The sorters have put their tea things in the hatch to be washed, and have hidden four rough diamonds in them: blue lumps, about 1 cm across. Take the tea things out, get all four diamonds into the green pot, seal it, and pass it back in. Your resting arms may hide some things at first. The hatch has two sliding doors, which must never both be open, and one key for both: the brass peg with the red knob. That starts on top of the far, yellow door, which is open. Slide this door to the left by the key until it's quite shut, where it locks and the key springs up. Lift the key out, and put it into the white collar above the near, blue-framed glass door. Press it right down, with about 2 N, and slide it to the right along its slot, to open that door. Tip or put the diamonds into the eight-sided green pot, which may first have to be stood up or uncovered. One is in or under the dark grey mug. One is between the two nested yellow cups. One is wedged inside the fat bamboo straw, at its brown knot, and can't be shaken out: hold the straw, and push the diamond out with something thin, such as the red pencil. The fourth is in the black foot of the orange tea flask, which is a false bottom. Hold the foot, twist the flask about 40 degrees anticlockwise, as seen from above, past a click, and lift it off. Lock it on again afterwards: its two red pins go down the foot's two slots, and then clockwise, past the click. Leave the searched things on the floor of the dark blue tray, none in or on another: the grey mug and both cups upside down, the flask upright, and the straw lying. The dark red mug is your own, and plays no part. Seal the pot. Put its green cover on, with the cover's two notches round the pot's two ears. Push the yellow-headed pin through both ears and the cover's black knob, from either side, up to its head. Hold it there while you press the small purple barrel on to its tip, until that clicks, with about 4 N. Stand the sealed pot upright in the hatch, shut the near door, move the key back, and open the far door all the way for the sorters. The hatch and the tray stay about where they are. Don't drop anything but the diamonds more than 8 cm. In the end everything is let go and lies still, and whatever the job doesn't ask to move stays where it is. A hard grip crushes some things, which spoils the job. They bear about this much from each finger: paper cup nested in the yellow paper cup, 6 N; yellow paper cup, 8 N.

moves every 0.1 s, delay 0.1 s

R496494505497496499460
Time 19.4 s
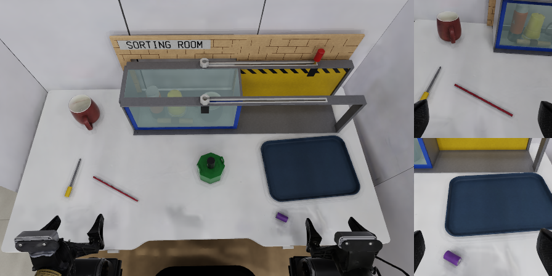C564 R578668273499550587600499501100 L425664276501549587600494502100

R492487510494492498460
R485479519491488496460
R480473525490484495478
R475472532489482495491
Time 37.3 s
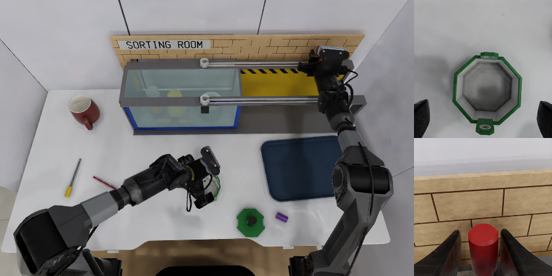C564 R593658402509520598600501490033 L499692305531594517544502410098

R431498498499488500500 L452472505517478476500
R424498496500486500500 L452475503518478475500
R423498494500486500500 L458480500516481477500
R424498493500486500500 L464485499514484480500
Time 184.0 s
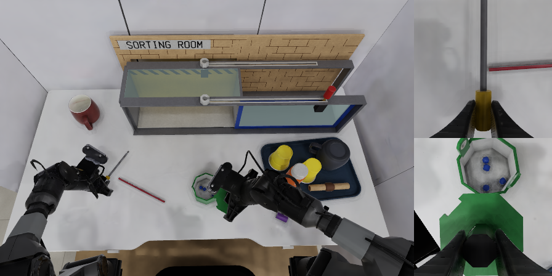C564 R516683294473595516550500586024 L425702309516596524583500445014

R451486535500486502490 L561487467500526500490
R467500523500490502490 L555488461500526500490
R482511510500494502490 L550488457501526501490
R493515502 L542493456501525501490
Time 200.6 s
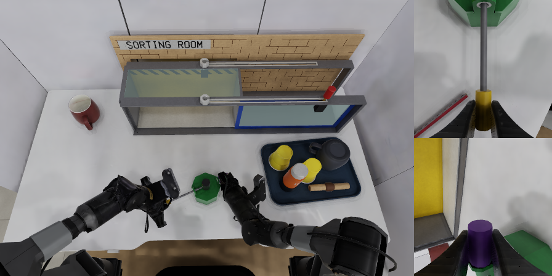C564 R514699312466550580521587454018 L471699291526596511541500409014

L508499505
L508499505
L508499506
L508499506
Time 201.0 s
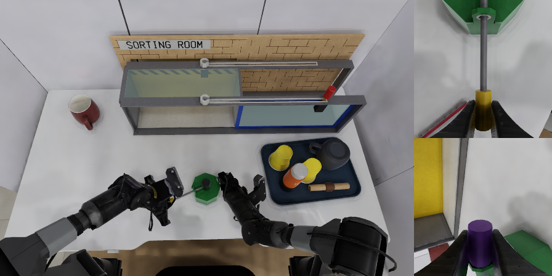C564 R514699312466550580521587454018 L473699292525596511541500409014

L509499505
L509498505
L508498505
L509498505
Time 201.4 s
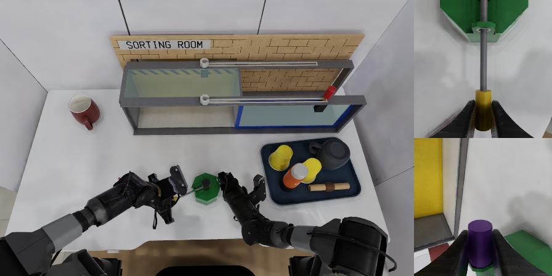C564 R514699312466550580521587454018 L476699293525596511541500409014

L509499505
L509499505
L509498505
L510499506
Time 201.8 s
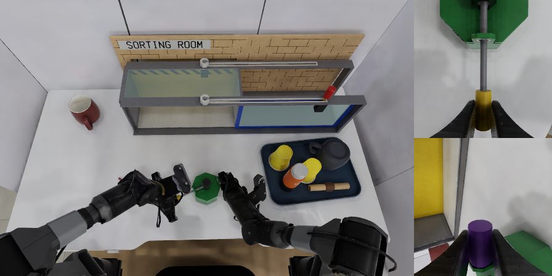C564 R514699313466550580521587455018 L478699294525596511541500409014

L509498505
L510498505
L510498505
L509498505
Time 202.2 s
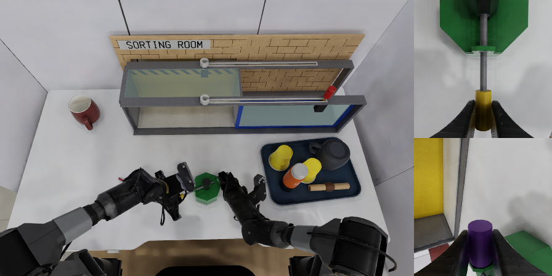C564 R514699313467550580521587455018 L480699295525596511541500409014

L509498505
L509498505
L510498505
L510498505
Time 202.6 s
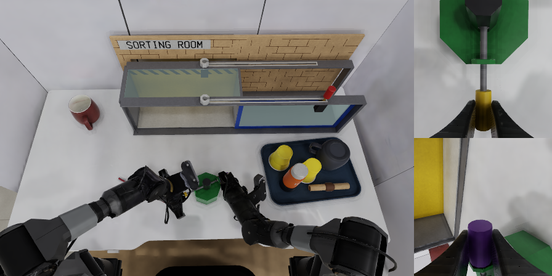C564 R515699313467550580520587455018 L483699297525596511541500409014

L510498505
L509498505
R498500498 L509498505
R496499497 L509498504
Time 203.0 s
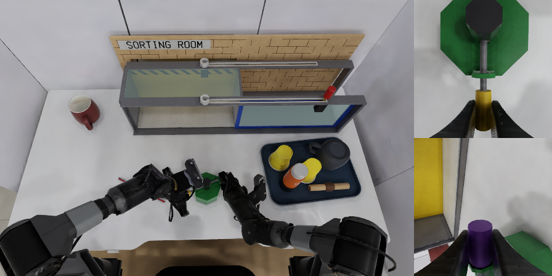C564 R515699313467550580521587454018 L486699298525596512541500409013

R495499497 L509498504
R493499496 L510498505
R490499496 L512498506
R488499495500497500490 L512498506
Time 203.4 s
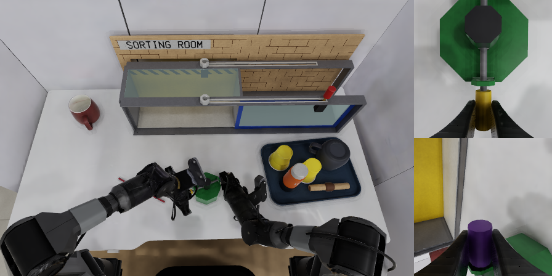C564 R515699313468550581519587454018 L487699298524596511541500409014

R489499495500496500490 L510499505502500497490
R491498496500497500490 L508498504502500497490
R490498496500497500490 L508498504502500497490
R490498496500496499490 L508498504502500497490
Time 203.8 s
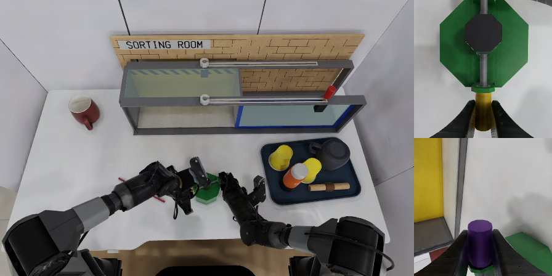C564 R515700313469550581519587454018 L488699299524597511541500409014

R490498496500496499490 L508498504502500497490
R491498496500496500490 L508499504502500497490
R491498496500496500490 L508498504502500497490
R491499496500496500490 L508498504502500497490
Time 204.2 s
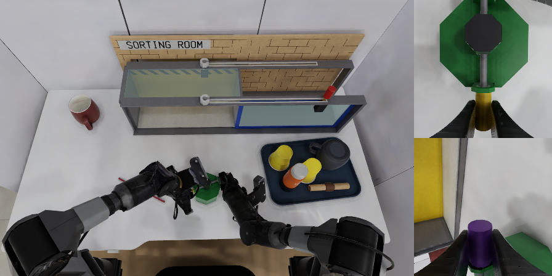C564 R515700313469550581519587454018 L488699299524597511541500409014

R491499496500496500490 L508498504502500497490
R491499496500497500490 L508498504502500497490
R491499496500497500490 L508498504502500497490
R491498496500497500490 L508498504502500497490
R496499498500498500540 L504499502501500498521
R500500500500500500540 L501500500500500500521
R504501501500501500540 L501500500500500500516
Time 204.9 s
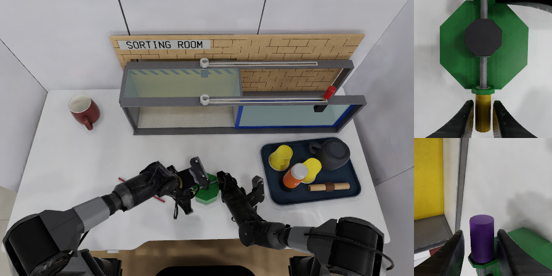C564 R513699312467549581520587455038 L488699299524596511541500409025

R508504502499503499540
R515501500499503499538
R521498497499503499523
R524498485503497490508 L491494495
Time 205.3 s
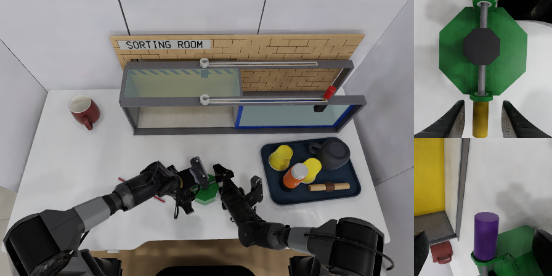C564 R512699312466549580520587455092 L488699299524596511541501409033

R526500474507491481500 L483489491
R520504469512485473500 L468478490501497499500
R516505470516483469500 L456470489502494498500
R513506475518483467500 L444461499507482493500
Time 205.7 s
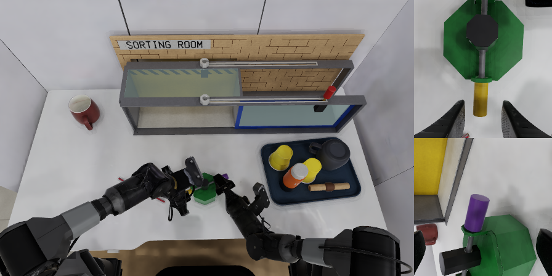C564 R514697302462549578542585467099 L484695298525596513543501410033

R512505479520483466500 L438455507511473489500
R511506485521485466500 L434455508514466486500
R510508489521485465500 L433456506516463485500
R507510495521486464500 L433462498517462485500
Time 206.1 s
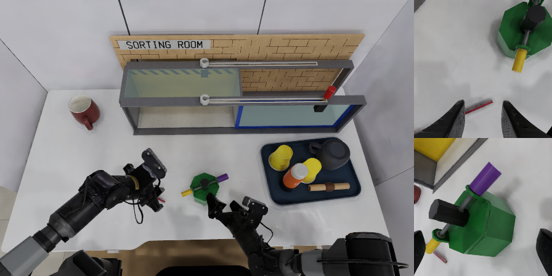C564 R512698293459546579573568498099 L465679300531589533567504426033

R504512499522487463500 L434465493518462485500
R499513504523488463500 L444474490516467487500
R493513508523488465500 L453481489514472489500
R493511509520490469500 L472490493509483493500
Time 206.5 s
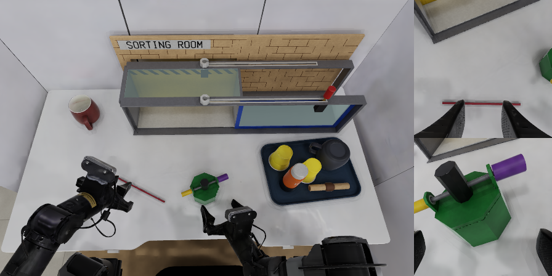C564 R510702291461544581591532527099 L445667298526575561591502459033

R494510509517492474500 L486497497504492497500
R500505508512496483500 L494500499502497499500
R504501507507499491500 L497501500
R507499506504502497500
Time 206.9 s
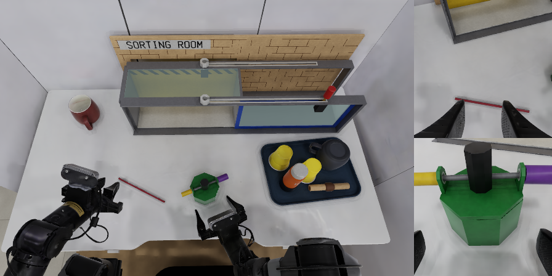C564 R506705291462542583591504540099 L440665297521571567595500470033

R508499507502503499500
R508499507502503499500
R509499507502503499500
R507499506502503499500
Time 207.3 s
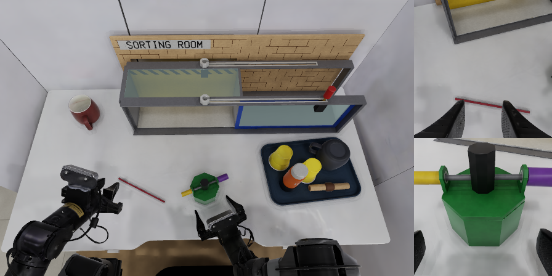C564 R506705291462541583591501541099 L440665297521570568595500470033

R507500505
R506501503
R505502502
R504502501
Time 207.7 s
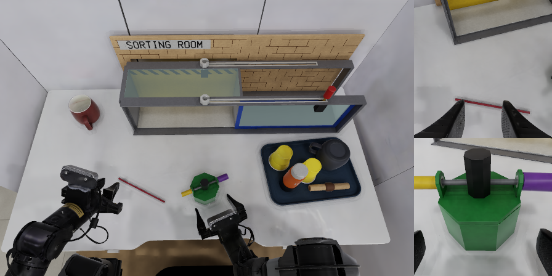C564 R506704292463539584592501540099 L440665297522570568595500470033

R503501501
R502501500
hold
hold
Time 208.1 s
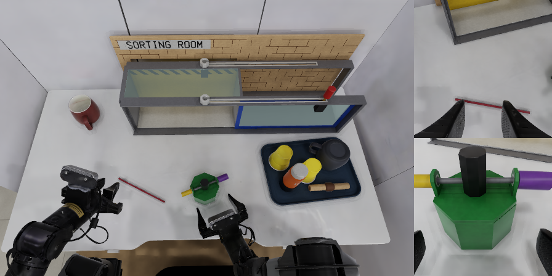C564 R507705293464540584592500539099 L440665297522570568595500470033

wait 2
R497501503
R495501506
R491502509500501501500
R485501510500501501500
R480504517
